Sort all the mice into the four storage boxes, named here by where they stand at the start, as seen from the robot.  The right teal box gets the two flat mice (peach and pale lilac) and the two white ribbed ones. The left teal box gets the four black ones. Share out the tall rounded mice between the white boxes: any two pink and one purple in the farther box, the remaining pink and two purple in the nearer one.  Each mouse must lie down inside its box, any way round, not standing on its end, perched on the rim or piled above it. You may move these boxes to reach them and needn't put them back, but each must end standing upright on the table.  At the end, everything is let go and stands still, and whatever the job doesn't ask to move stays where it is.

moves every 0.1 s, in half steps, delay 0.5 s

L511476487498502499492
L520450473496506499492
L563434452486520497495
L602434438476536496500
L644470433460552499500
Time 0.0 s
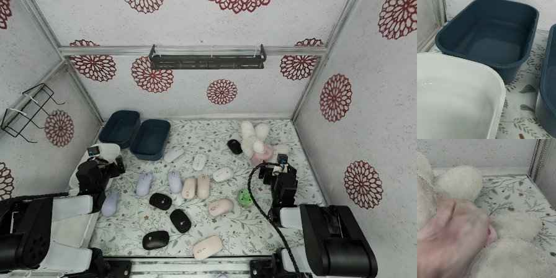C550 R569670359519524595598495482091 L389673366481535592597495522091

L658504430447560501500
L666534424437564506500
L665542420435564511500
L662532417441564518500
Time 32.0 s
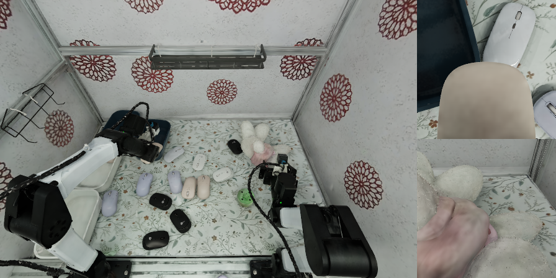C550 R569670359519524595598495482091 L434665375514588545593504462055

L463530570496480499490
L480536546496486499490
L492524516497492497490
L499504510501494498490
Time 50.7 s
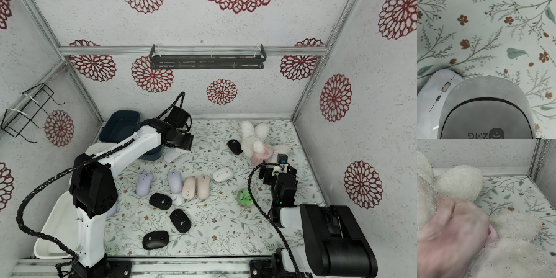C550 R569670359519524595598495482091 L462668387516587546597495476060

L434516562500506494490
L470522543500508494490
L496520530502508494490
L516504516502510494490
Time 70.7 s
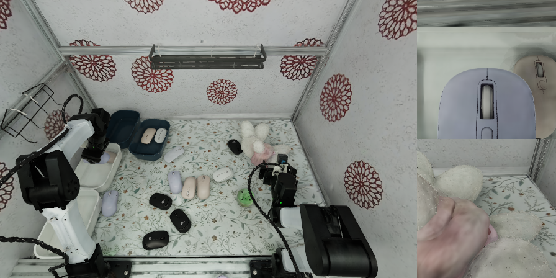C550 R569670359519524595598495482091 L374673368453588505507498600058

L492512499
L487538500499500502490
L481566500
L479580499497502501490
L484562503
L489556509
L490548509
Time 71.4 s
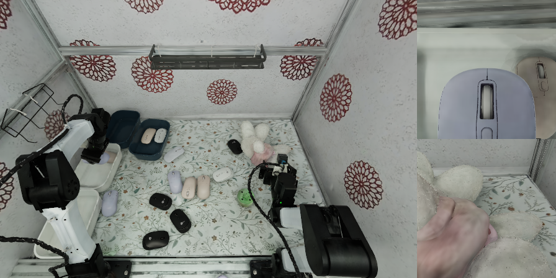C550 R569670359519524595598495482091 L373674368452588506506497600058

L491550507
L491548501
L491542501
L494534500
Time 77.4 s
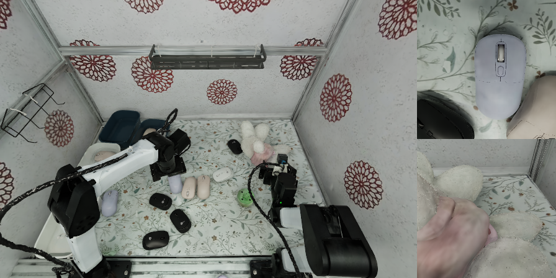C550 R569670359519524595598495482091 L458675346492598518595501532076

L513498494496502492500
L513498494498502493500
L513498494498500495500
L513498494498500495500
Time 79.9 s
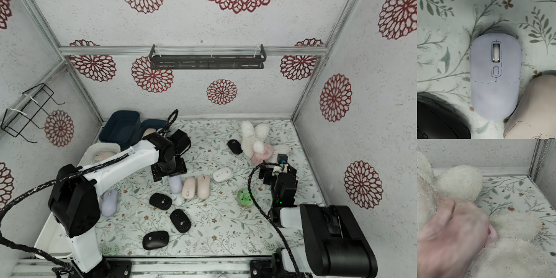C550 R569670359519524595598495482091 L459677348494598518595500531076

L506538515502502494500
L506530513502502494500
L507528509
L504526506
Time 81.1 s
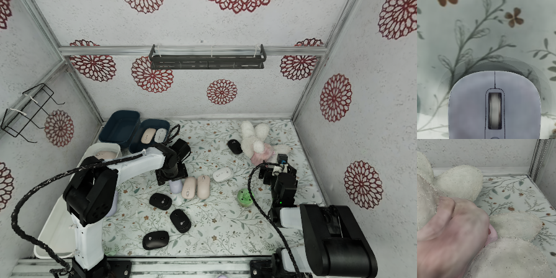C550 R569670359519524595598495482091 L458695352495598518595499531076

L499504497
L499504497
hold
hold
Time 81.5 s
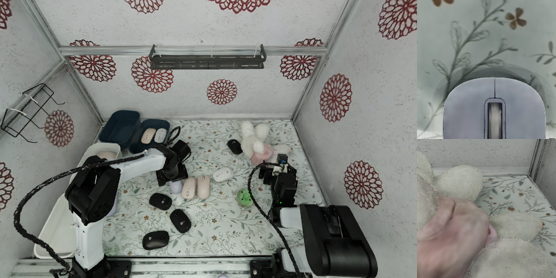C550 R569670359519524595598495482091 L458697353495598518595499530076

hold
hold
hold
hold
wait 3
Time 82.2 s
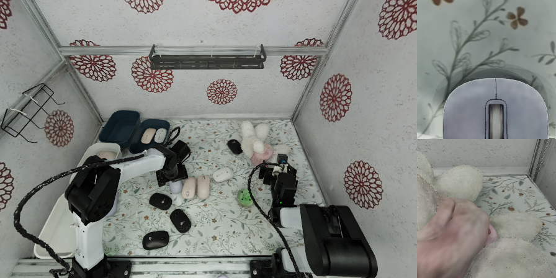C550 R569670359519524595598495482091 L457698352496598517595499530076

L500500500500500500468
L500500500500500500468
L500500500500500500482
L500500500500500500487
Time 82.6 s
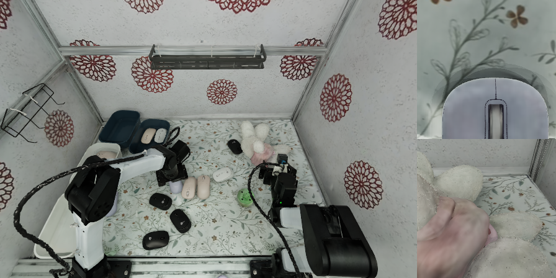C550 R569670359519524595598495482091 L458698352496598517595498530076

L500500500500500500487
L500500500500500500487
L501470498
L499440496
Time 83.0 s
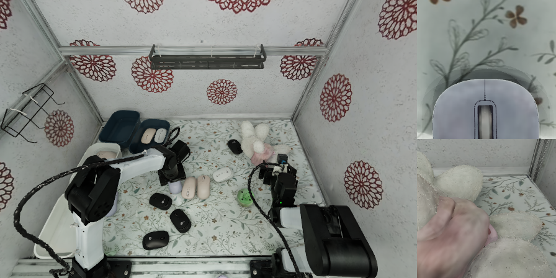C550 R569670359519524595598495482091 L458698352497598517595498530059

L501390496
L506344496
L489314490508492496490
L467308474506486496490
L411358450501466498490
L367404439498448499490
L336450435496436499490
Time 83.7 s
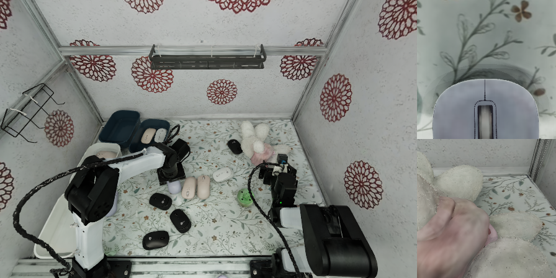C550 R569670359519524595598495482091 L458691352495599515595500530059

L332472435498432499490
L340482442503432497490
L346482449508432496490
L349480454510432497490
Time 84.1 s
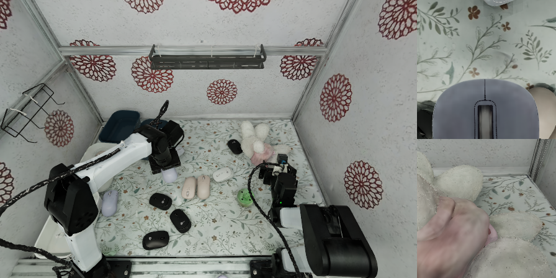C550 R569670359519524595598495482091 L449667350497598519591495540059

L349480458511434498490
L351482459513434500490
L351486455513436500490
L354488458512438502490
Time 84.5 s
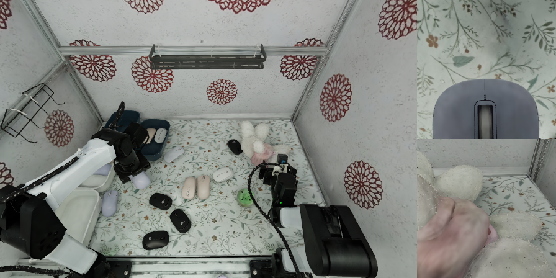C550 R569670359519524595598495482091 L421666339491599513571497570059

L356490458512442502490
L376500468509452503490
L395510474509460503490
L432522487509476503490
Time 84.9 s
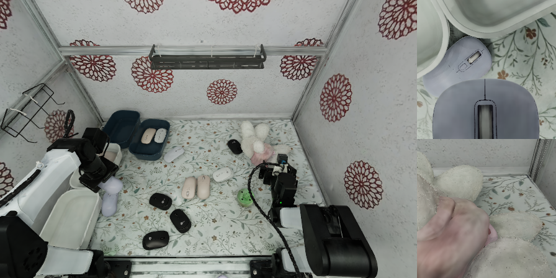C550 R569670359519524595598495482091 L395665331487599511540495592059

L458534498508488503490
L482524509506496502490
L491510514505500504490
L493494514507500505490
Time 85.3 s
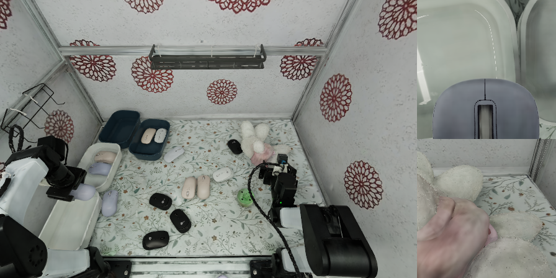C550 R569670359519524595598495482091 L373667323483598508507493600059

L496492511507500505490
L498492506
L499492504
L499492504
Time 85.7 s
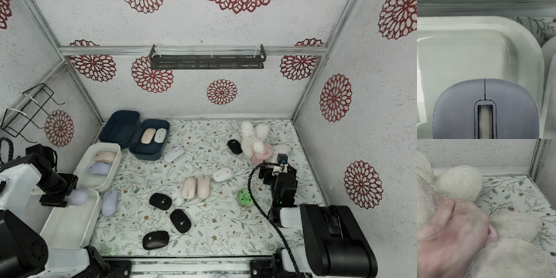C550 R569670359519524595598495482091 L368672322483598508501492600059

L499492504
L499492504
L499490504
L499490504
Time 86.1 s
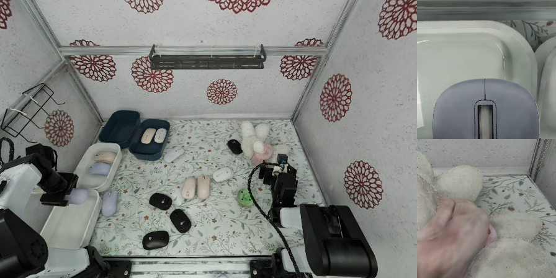C550 R569670359519524595598495482091 L368672323482598509501491600059

L499490504
L499490504
L499490504
L499490504
L499490504
L499490504
L499490504
L499492502
L497494501
L497494501
L497494501
L499494502
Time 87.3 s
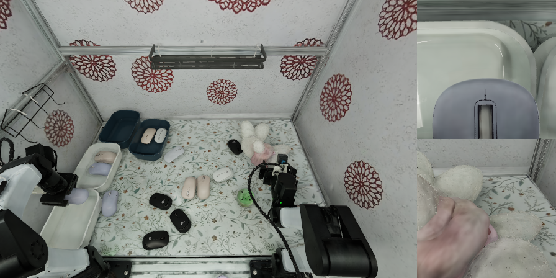C550 R569670359519524595598495482091 L368672323482598510501490599059

L499494502
L499496502
L497496501
L497496501
L499522502501500498490
L504546501499502496490
L506572500500502494490
L506582502499502491490
L501562509502502494490
L495556513
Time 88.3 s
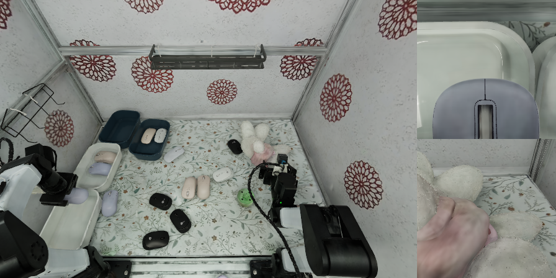C550 R569670359519524595598495482091 L368672323482598511501489599059

L495548513
L497550509
L498546506
L495538507
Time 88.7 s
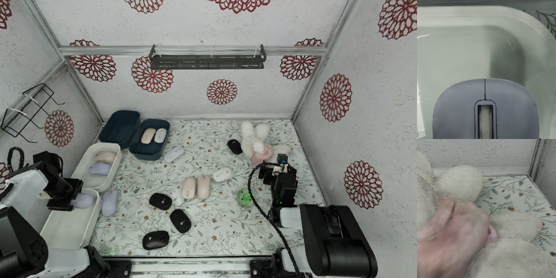C550 R569670359519524595598495482091 L370683321485599509502491600059

L495532507
L496530505
L499530502
L500530500
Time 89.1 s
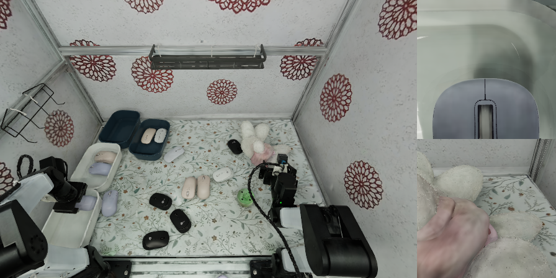C550 R569670359519524595598495482091 L370689322485598511502490599059

L501530498
L501526498
L501520498
L501514498
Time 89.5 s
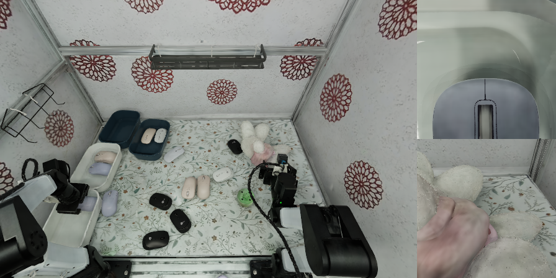C550 R569670359519524595598495482091 L369692323484598512502488599059

L501512498
L501514496495500496490
L502514494495500496490
L502512494495500496490
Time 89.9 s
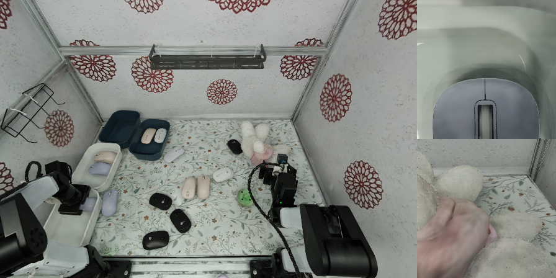C550 R569670359519524595598495482091 L369695323484598512502488599059

L501510496
L501510496
L501510496
L501510496
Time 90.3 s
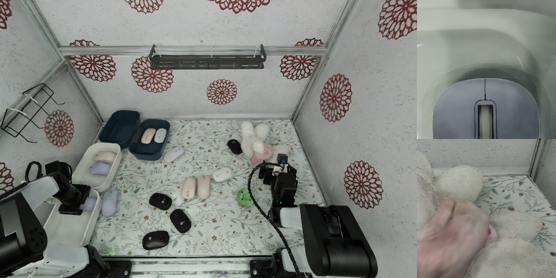C550 R569670359519524595598495482091 L369695324484598512502488599059

L501510496
L501508496
L501504498
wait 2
L500500500501500498514
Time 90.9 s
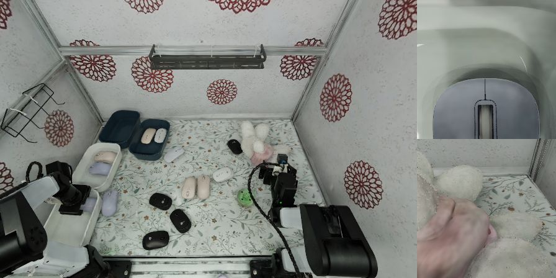C550 R569670359519524595598495482091 L369696323485598511502489599059

L500500500501500498509
L500500500500500500506
hold
hold
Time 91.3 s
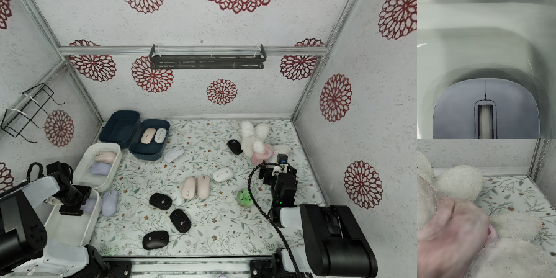C550 R569670359519524595598495482091 L369696323485598511502490599059

hold
hold
L502468501
L500436500
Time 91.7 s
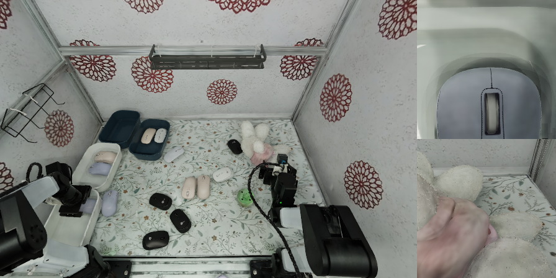C550 R569670359519524595598495482091 L369696323486598511502489599067

L499382502
L502342501
L539340499499516502518
L579360491492532499518
L626416491485558499510
L644454495485572501500
L648482501487580506500
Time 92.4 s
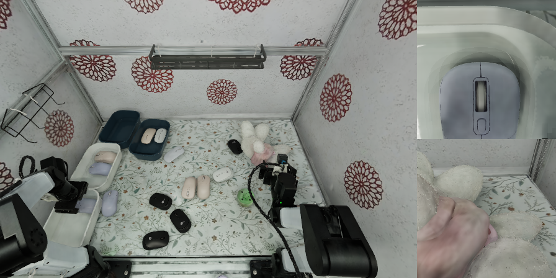C550 R569670359519524595598495482091 L367682326484598513502487599067

L643488509493582508500
L638488518499584510500
L633488525502584511500
L631488531507584511500
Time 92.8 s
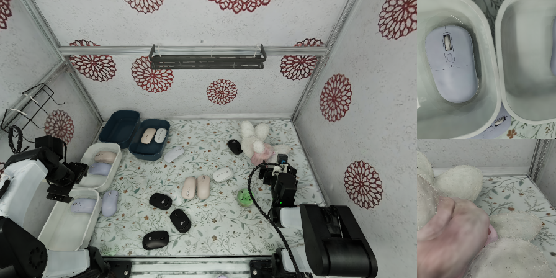C550 R569670359519524595598495482091 L383665330487598517528487595084

L631490537507584511500
L633490544509584510500
L636488547512586508500
L639488550515586505500
